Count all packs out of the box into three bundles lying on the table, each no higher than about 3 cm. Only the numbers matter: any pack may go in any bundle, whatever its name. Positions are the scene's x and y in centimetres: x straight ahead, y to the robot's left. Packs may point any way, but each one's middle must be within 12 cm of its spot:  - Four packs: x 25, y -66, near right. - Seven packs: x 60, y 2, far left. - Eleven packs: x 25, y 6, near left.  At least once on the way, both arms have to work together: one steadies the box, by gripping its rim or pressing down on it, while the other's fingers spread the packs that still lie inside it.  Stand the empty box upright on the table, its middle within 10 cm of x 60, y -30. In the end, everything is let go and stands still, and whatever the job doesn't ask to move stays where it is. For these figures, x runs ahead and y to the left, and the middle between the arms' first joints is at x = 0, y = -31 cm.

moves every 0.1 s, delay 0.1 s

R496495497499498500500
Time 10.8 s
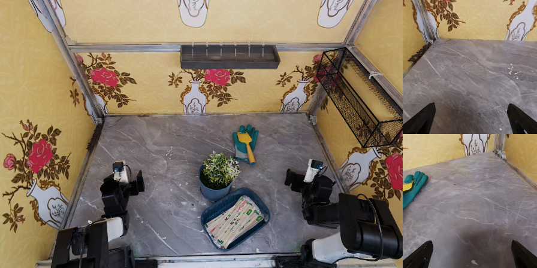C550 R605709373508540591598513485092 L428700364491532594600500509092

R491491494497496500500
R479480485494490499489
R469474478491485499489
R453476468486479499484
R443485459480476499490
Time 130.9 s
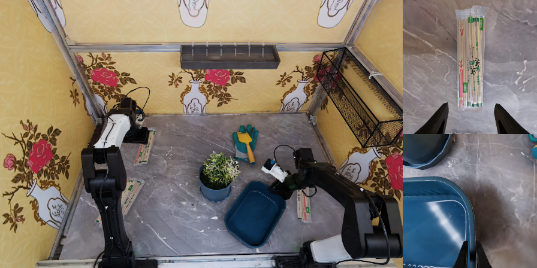C550 R569711352451585517560519578007 L432701403501596530600501493059

R499500500500500500494
R501492501
R502484501
R505472504
R509460507
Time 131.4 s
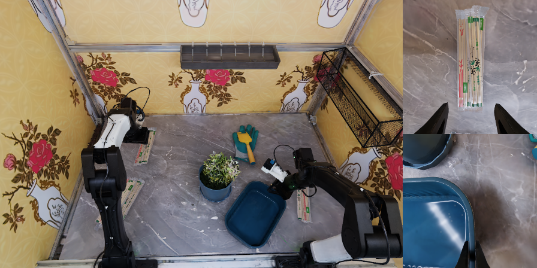C550 R569711352451586516559519578005 L432701403501596530600501493059

R513453510
R517452508
R515461502
R511471497497499501496
R504484492495499501496
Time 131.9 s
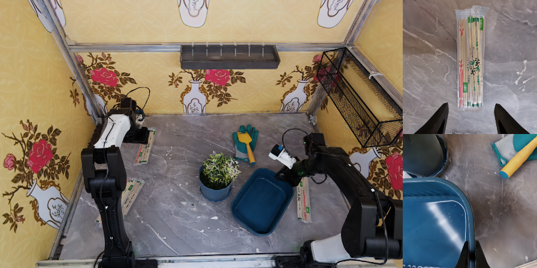C550 R574695358452585521560515579005 L432701403501596530600501493059

R501491492495499502496
R500493494497500502496
R500493497
R500492499
R500492499
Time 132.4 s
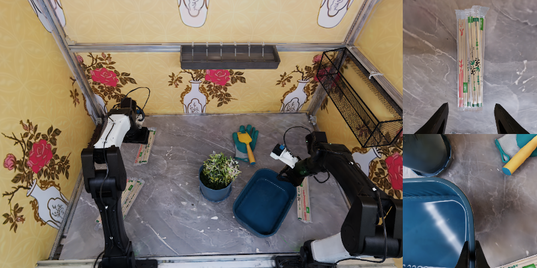C550 R575694357452586517559518579005 L432701403501596530600501493059

R500493500
R499494500
R499496499
R499498499
hold
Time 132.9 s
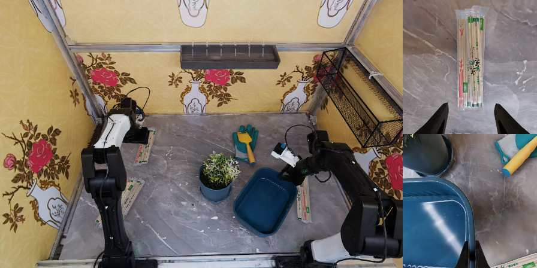C550 R575693357451586517560519578005 L432701403501596530600501493059

hold
hold
R502491503
R504484505501501500496
R509466510502502501496
R512455513501503502496
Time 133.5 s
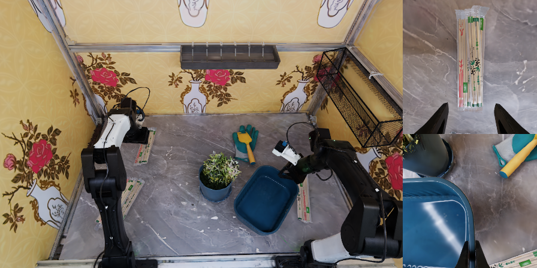C550 R576689358451585519560518578005 L432701403501596530600501493059

R516441515500503504496
R516435514499503504496
R513434515497503505496
R509436515496503506496
R492456522493513506496
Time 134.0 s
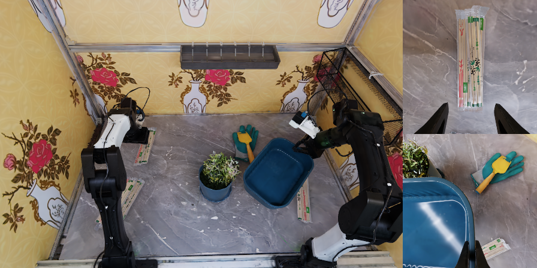C550 R583660370450581531564511576005 L432701403501596530600501493059

R477477529491523505496
R461498536488532505496
R455507551489538502496
R460510566493544500496
R465510576496549498496
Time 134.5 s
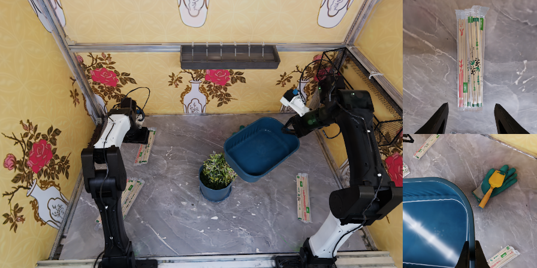C550 R569650380453582534578520559005 L432701403501596530600501493059

R469513576499551497496
R470515573501551497496
R471528567502544497496
R470538564503537497496
R473553556503528497496
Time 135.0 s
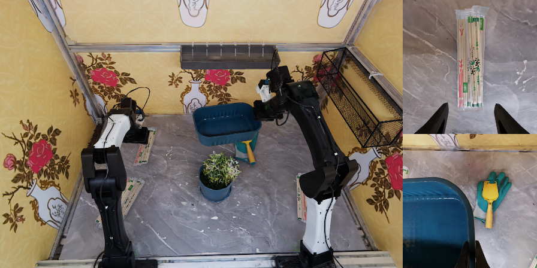C550 R550658402475587543597520517005 L432701403501596530600501493059

R473560552505522498496
R472563548507518498496
R470564548509516499496
R470564548510514499496
R472565544510513499496
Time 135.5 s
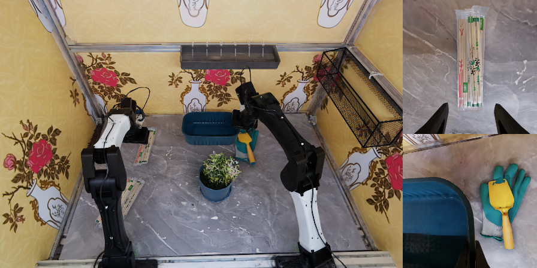C550 R539682412485590541598518498005 L432701403501596530600501493059

R481557537510511499496
R487549531511510499496
R494537526511508499496
R496529525512507500496
R497523523511506499496
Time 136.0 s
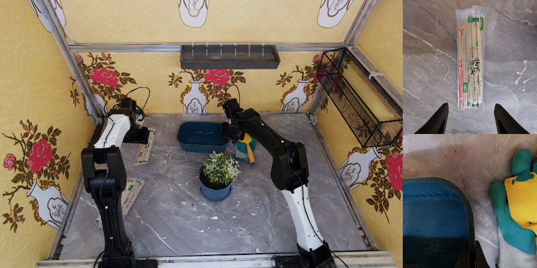C550 R532706417489591540598517491005 L432701403501596530600501493059

R497521521511505499496
R498515519510505498496
R500513515508504498496
R501511512506504497496
R502511510505504496496
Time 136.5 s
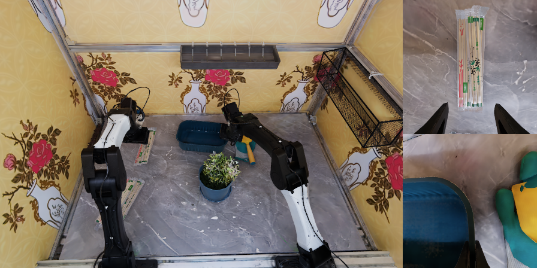C550 R530711421487588545597520490005 L432701403501596530600501493059

R502511509505504496514
R502511509505504496512
R502510508504504496527
R503510505503503496518
R503495503504502498520
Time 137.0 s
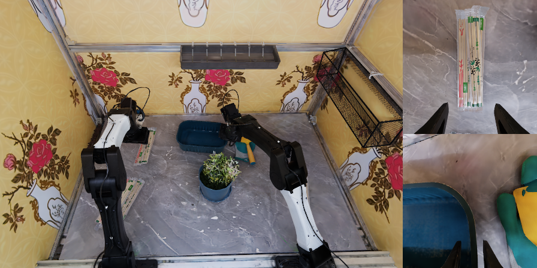C550 R530712422488587549597519489029 L432701403501596530600501493059

R502477503505501500510
R500459504508501503505
R499444504510500505500
R498432504510500505500
R499424503510500505500
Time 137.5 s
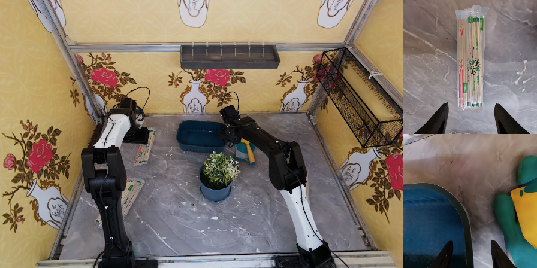C550 R531714423491586550598518487044 L432701403501596530600501493059

R499427502509500504500
R500434500506499503500
R502447492504499502500
R503456486503499501500
R503464478
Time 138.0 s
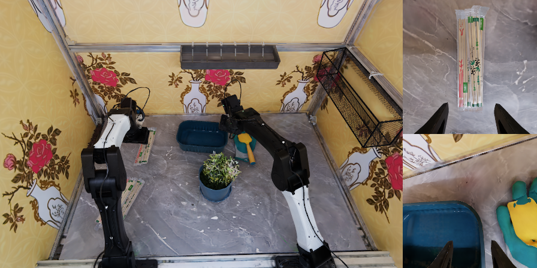C550 R529698425488582557597522489044 L432701403501596530600501493059

R503464473
R501463475
R501462480503500502500
R502465488504500503500
R503471493503500502500
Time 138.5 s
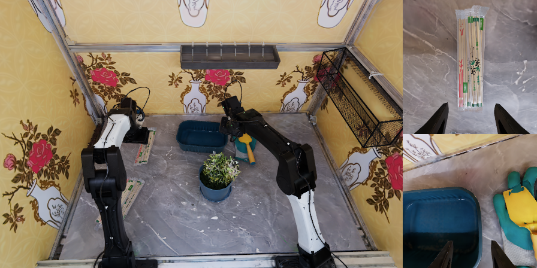C550 R529695418489583555597521489044 L432701403501596530600501493059

R504474494503500502500
R503475496503500502500
R503475496503500502500
R503474496503500502500
R503476496503500502500
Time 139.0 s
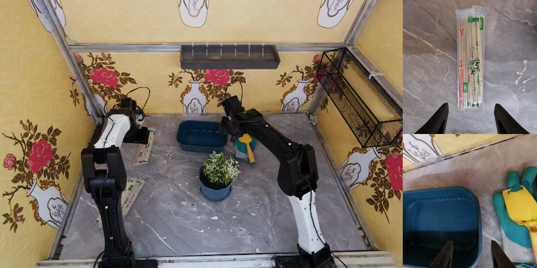C550 R530693417488582555597521489044 L432701403501596530600501493059

R503481497
R501491498
R501502499
R500509499
R500508500
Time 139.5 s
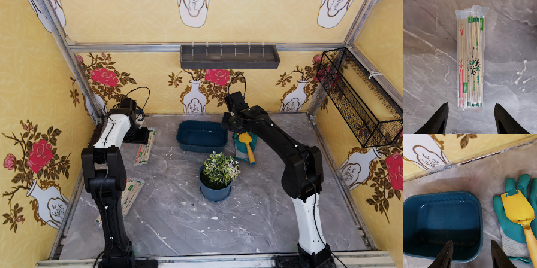C550 R530685416486580559597524490044 L432701403501596530600501493059

R499507500
R499507500
R499507500
R499507500
R499507501
R499506501
R499505501
R499505501
R499505501
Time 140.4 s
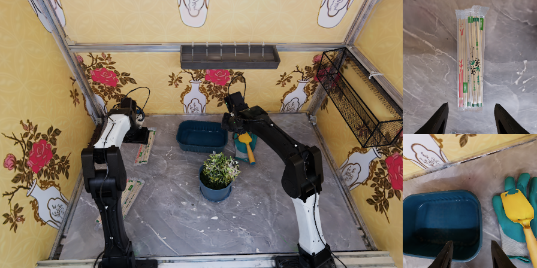C550 R530686416487580558597524490044 L432701403501596530600501493059

R499503501
hold
hold
R500498500
R500498501
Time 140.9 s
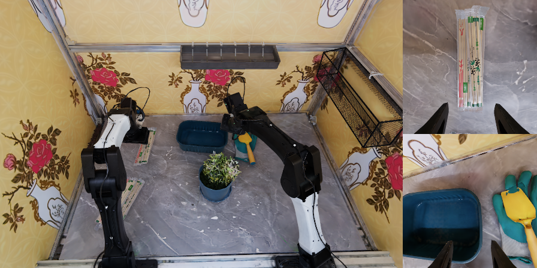C550 R530687416487581557597523489044 L432701403501596530600501493059

R500498500
R499498500
R499498500
R500498501
R500498501
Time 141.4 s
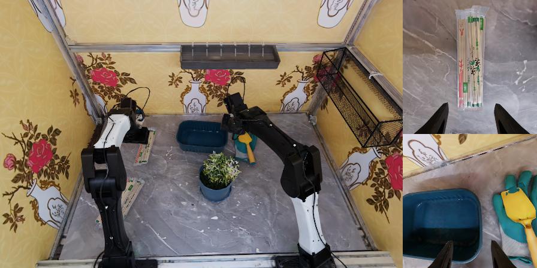C550 R530687416487581557597523489044 L432701403501596530600501493059

hold
R500498500
R500498501
R500498501
R500498500
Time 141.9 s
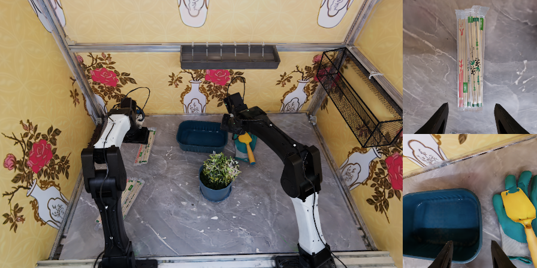C550 R530687416487581557597523489044 L432701403501596530600501493059

done
